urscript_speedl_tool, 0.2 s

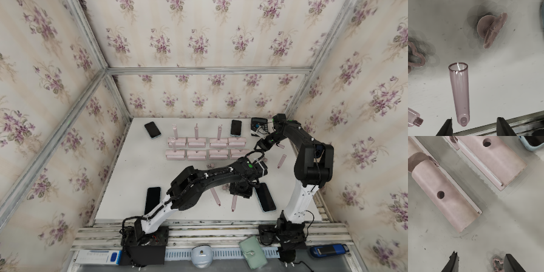R 314 772 557, -40 89 19, 66 14 74, 44. L 181 810 298, 6 100 -6, 96 -8 -28, 42. Camera 875, 1 77 63, 100 -1 0

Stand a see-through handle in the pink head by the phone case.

speedl(in_tool([-0.094, 0.029, 0.029, -0.16, -0.60, 0.12]), a=5) # right
rq_move(138) # right
speedl(in_tool([0.001, 0.000, -0.002, 0.00, 0.00, 0.00]), a=5) # left
rq_move(141) # left
